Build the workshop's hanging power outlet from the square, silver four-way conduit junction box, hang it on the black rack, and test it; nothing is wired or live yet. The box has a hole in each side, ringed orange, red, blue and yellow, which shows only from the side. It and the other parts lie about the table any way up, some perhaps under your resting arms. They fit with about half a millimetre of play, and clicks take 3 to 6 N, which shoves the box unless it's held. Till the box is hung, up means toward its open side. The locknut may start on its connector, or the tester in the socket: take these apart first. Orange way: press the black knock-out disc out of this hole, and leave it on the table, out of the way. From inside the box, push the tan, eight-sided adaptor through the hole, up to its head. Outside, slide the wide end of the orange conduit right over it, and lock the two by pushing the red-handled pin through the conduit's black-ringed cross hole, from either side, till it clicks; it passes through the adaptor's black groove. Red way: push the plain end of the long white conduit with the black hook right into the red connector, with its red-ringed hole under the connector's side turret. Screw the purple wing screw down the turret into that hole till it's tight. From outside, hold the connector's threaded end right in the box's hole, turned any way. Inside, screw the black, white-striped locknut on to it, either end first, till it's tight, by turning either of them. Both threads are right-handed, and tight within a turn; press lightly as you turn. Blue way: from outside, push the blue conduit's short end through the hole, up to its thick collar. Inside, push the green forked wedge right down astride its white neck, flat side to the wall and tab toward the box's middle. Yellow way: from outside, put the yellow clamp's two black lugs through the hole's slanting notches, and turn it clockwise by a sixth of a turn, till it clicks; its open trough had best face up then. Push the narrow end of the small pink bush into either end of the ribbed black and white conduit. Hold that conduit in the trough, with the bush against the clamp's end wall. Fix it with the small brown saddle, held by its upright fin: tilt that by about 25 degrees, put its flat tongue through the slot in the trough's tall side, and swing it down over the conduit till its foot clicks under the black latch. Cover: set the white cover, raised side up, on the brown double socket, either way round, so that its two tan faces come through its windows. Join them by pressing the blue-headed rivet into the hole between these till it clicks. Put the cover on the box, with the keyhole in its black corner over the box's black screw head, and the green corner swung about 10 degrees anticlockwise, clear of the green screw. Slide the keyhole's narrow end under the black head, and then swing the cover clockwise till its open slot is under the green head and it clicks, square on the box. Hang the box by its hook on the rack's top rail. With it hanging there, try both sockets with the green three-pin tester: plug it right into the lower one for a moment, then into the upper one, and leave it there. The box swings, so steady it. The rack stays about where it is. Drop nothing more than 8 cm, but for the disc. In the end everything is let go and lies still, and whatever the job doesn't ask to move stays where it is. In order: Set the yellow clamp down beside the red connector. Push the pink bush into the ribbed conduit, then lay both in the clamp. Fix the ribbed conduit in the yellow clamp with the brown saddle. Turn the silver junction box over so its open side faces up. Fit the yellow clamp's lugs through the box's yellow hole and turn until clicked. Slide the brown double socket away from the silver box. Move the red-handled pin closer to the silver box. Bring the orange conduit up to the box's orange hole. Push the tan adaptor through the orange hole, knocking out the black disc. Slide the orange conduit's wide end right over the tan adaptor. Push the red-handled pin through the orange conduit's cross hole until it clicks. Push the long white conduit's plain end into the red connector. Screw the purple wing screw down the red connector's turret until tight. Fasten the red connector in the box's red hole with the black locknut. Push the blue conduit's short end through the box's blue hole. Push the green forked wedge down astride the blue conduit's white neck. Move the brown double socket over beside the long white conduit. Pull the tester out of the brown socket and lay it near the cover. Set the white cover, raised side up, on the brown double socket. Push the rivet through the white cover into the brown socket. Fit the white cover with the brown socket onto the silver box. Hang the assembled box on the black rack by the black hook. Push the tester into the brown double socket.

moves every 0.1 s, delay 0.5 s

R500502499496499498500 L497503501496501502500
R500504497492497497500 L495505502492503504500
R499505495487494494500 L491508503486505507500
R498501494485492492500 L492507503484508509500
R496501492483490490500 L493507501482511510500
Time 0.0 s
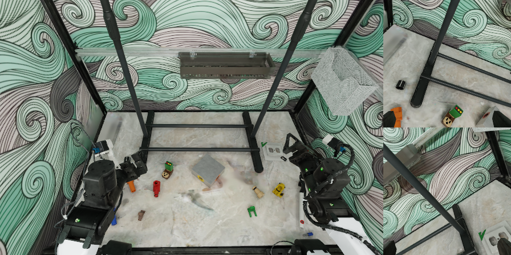C551 R599641348509512599583555486096 L450641332501540591592464515097

R493506491480489489500 L494511499480513510500
R493512490477489489500 L493512497478513510500
R493515490476488489500 L494513497478514510500
R495516488476489489500 L494514496477514510500
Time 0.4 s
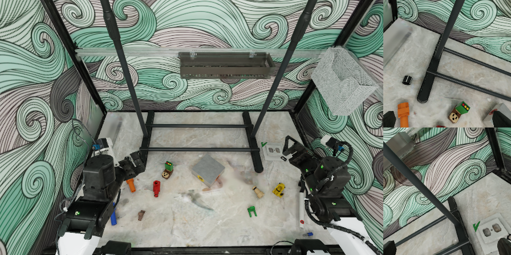C551 R600644348507521598584551483096 L447644333499549587593468519097

R496516487476489489500 L493513494478514510500
R494515487477488489500 L492512494478513510500
R494513487477488490500 L491513493478512510500
R495513486477488490500 L492511493481511509500
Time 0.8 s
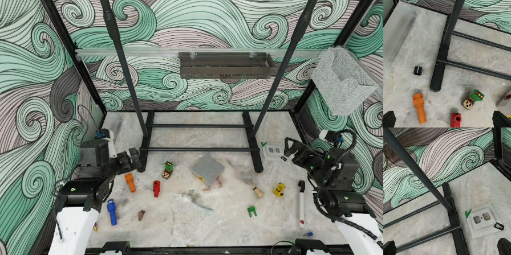C551 R599644346501537593590540483096 L443648336501567574596480517097

R495512485477488490500 L492509492484509508500
R496512484477489490500 L493505491489506506500
R497511484479489490500 L495501491493504504500
R497509486484491492500 L496498493496502503500
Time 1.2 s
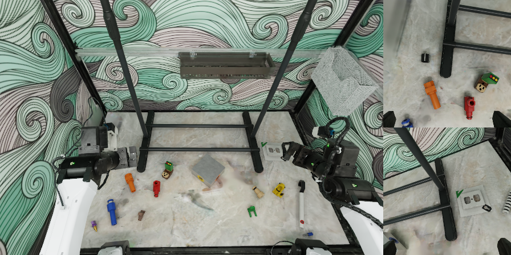C551 R598648343497558582595527484096 L440652337501582558599491510097

R498508487484492492500 L497497495498501502500
R499507487484493491500 L497497496
R499504491486493492500 L497497497
R500504490487494493500 L497497497
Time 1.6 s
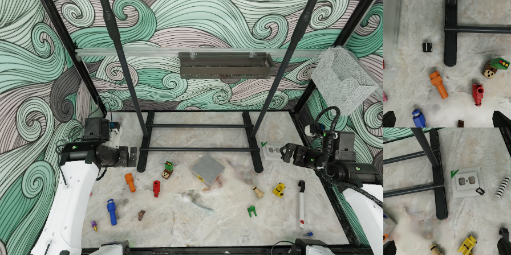C551 R597651341496575567598515489096 L439655337501589545600497502097

R501504490488495493500 L498498498
R501502492491496494500
R501500494495497496500
R502499495497498497500
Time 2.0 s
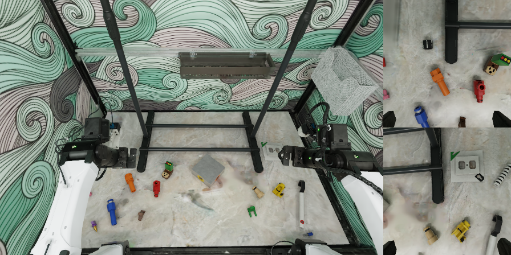C551 R596654338496584554600508496096 L439655336501590544600499501097

R501497497
R501496498
R501496499
R501497500
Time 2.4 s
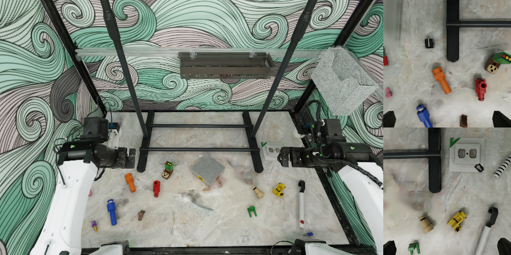C551 R596655337498589545600503499096 L438655335500590543600500501097

hold
hold
hold
hold
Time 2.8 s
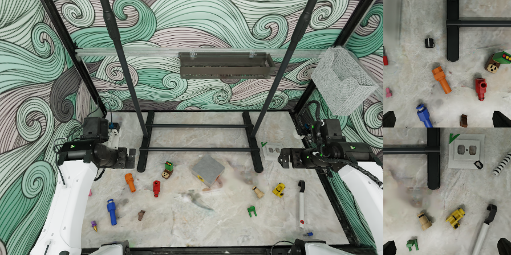C551 R596655336499590543600502500096 L438655335500590543600500501097

hold
hold
R499506499500504501493
R499513498499508501493
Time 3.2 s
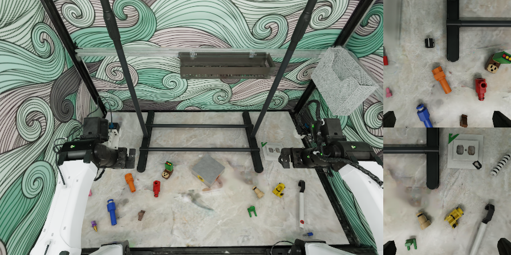C551 R596655335499590543600500501096 L438655335500590543600500501097

R499524495497515502473
R500534493497520503476
R501537493497524503472
R501536494498526503484
R501533496500528503476
R502534496500528503484
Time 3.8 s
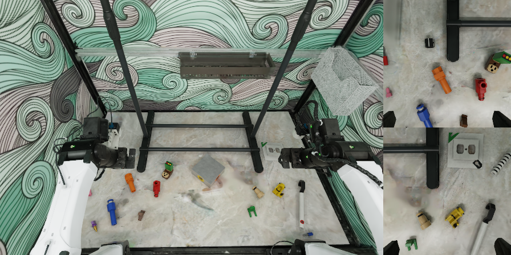C551 R595657335500591542600500499084 L438655335500590543600500501097

R503536496499529502476
R503537496499529502484
R502538495498529502486
R502536495498527502494
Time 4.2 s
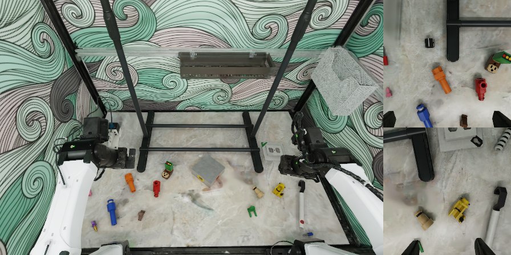C551 R594668332506594534598501480048 L438655335500590543600500501097

R503527496499522501500
R503523496500519501500
R503521496500517501500
R503521494499515500500
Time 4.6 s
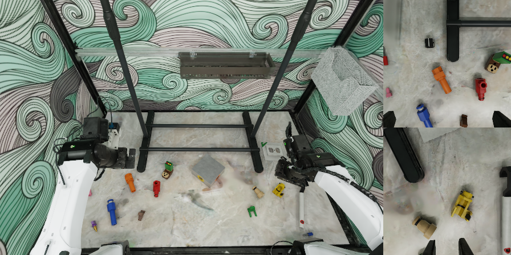C551 R594679330512595528590501457019 L438655335500590543600500501097

R503520494499513500500
R504517494499511499500
R504515494499510499500
R504514494498509499500
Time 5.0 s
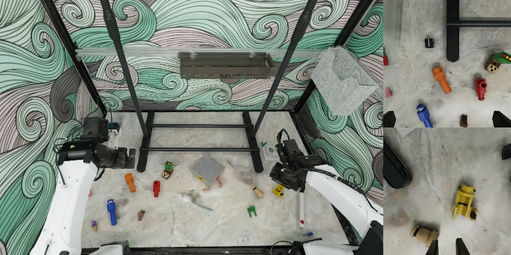C551 R593687329515596524581502441015 L438655335500590543600500501097

R504515493498509499500
R504516492498509499500
R504513492498507499500
R504510493498505499500
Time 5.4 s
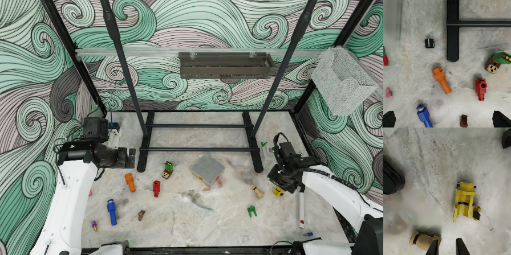C551 R593691329516596521574503433015 L438655335500590543600500501097

R504507494498504499500
R504507493498503498500
R504507493498503498500
R504506493498503498500
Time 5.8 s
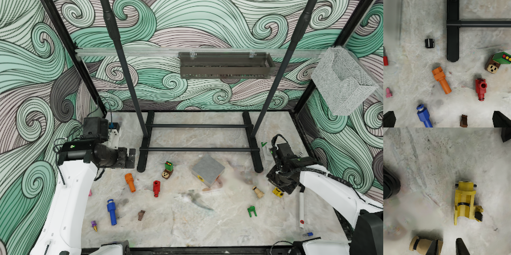C551 R593693328517597520570503429015 L438655335500590543600500501097

R504506494498502499500
R503504496
R502502497
R502501499
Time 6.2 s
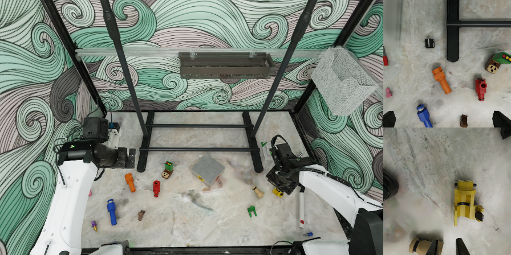C551 R593694328517597519569503427015 L438655335500590543600500501097

hold
hold
hold
R503508502500500499500
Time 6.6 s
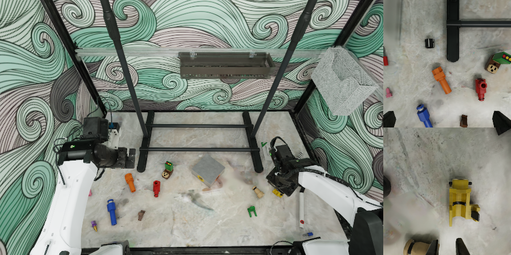C551 R593695327518597518567501426015 L438655335500590543600500501097

R505515503500501499500
R506515503
R505514505
R504511507
R503511507
R502509506
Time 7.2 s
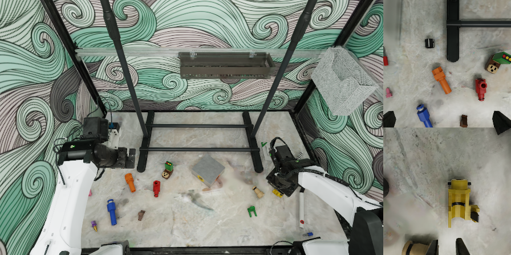C551 R594697327519597517567500426015 L438655335500590543600500501097

R502508506
R502507506
R502508505
R502508504
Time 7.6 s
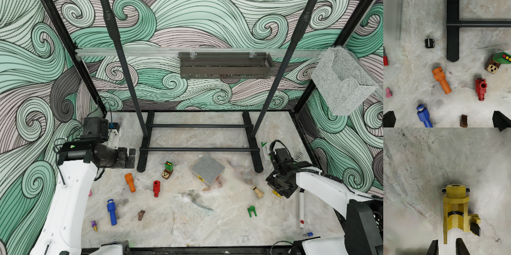C551 R595702327519597516565499424015 L438655335500590543600500501097

R501505503
R501502503
R500500503
hold
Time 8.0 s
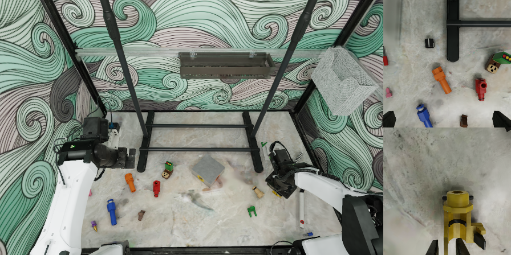C551 R596705328519597516565500424015 L438655335500590543600500501097

hold
hold
R500500501500499499485
R500500501500500499485
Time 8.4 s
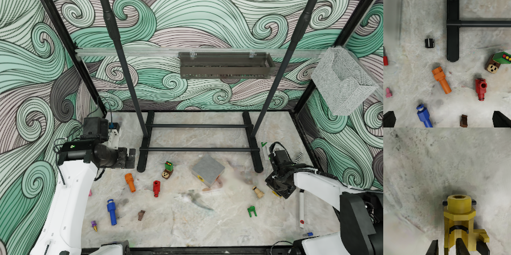C551 R597707328519597517565500424015 L438655335500590543600500501097

hold
hold
hold
hold
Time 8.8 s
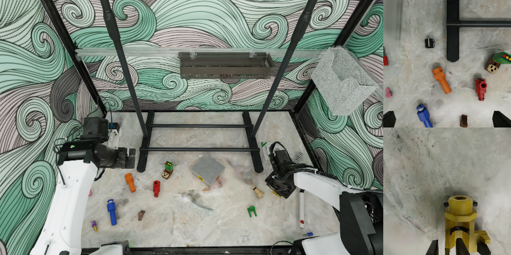C551 R597707329519597517566500425015 L438655335500590543600500501097

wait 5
R500487500 L491509498498498500460
R500475499 L482517496496496499460
R496469500500497501498 L474526493493495499461
R491468499501494501498 L472528493493495499481
R489473496500492501498 L475529495493497498491
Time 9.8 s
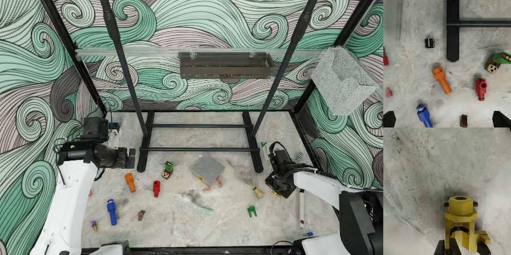C551 R597707329520596517566499425003 L438655335500590543600500501097

R485479494499488501498 L475531496493497498500
R483482495499486501498 L474531497493497497500
R481482497500485501498 L475531497493497497500
R478482498501483502498 L474531497493497497500
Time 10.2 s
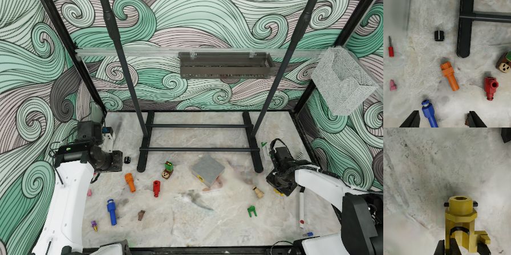C551 R597703330521596516566498425003 L432659333497592540600500508048

R476482499501482502498 L474532496493497497500
R476483499501481502498 L474531496493497497500
R475483499501481503498 L474531495493497497500
R475483499501481503498 L473532495492497497500
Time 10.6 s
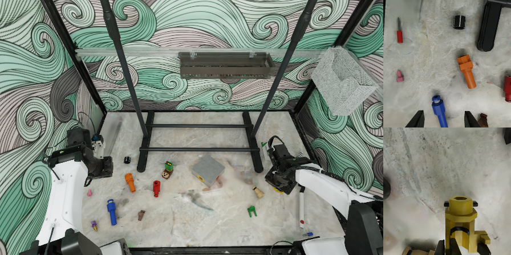C551 R593697329520596517573497432003 L421669330495595531598500517039

R474483499501481504498 L473532494492496498500
R473484499501480504498 L472533493492496498500
R473484499501480504498 L471532493492496498500
R474485498501480504498 L473530493492496498500
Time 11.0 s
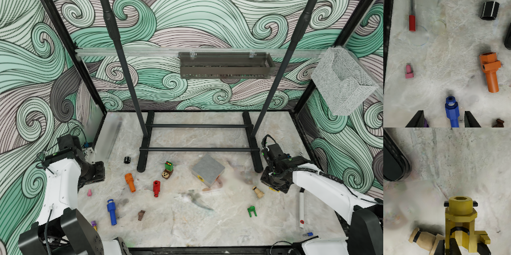C551 R587694329518596520583496445003 L411679327495597523597499525039

R470484498501478504498 L475528493492496498500
R467483498501475504498 L476523495493497499500
R463483498500473504498 L483513499496499500500
R463483498500472504498 L489505502
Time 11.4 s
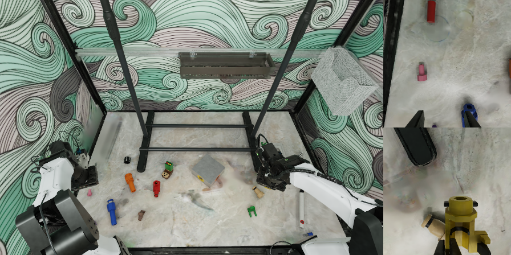C551 R581692329515596522592495460003 L401689325496599515595499532039

R463486498499472504498 L495500504
R464490496498472504498 L498499504
R464492496498471503498 L498499503
R463493496498471503498 L499499503
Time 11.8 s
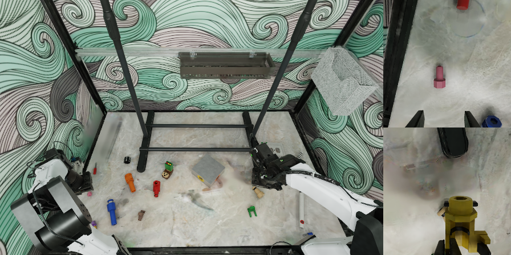C551 R573689329510596525598495480003 L394698322498600507592499538039

R462492496498470503498
R462492496498470503498 L502501499
R462493496498470503498 L503502497
R462493495498471504498 L502501497
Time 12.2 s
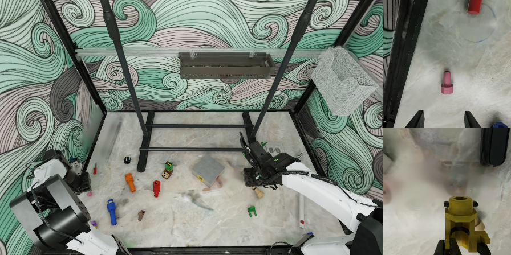C551 R565686329503596527600496503003 L392699322496600507592501538039

R462494495498471504498 L502500499
R462494495498470504498
R461495495499470504498
R461496495499470504498
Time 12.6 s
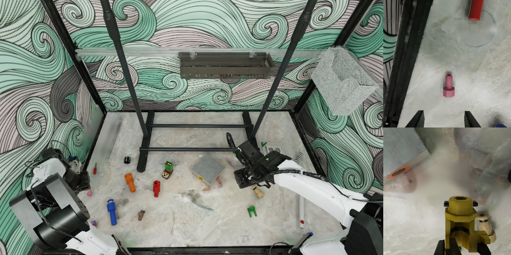C551 R554685329496597526594495533003 L391698323496600508593501537039

R461496495498470504498
R460496496498470504498
R460497495498470505498
R461498492498469504498
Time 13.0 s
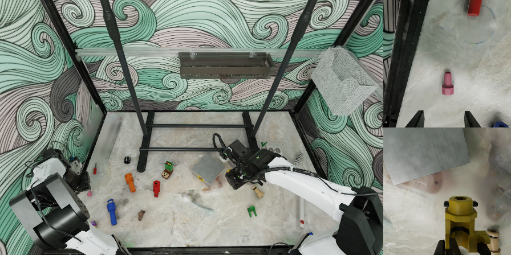C551 R544685329491597523583495556003 L391699323497600506593501537039

R462499491498469504498
R461499492498469504498
R462500492497469504498
R462500492497469504498
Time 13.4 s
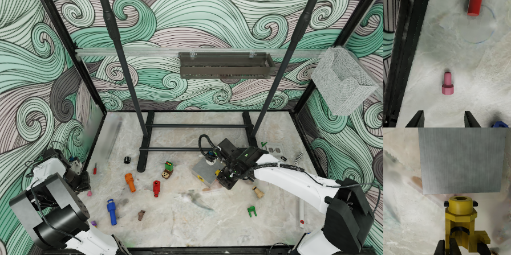C551 R535685329486597519565494576003 L391699323497600506593500537039

R463502490496469504498
R463502489496469504498
R464503488496470504498
R464504488496470504498
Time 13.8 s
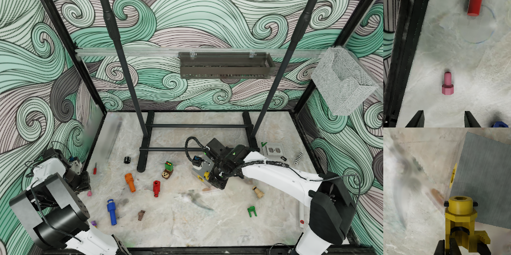C551 R524687329482597515542494591003 L391699323497600506593500537039

R465505487496470503498
R465505487495469503498
R465507487495469503498
R466507486495469503498
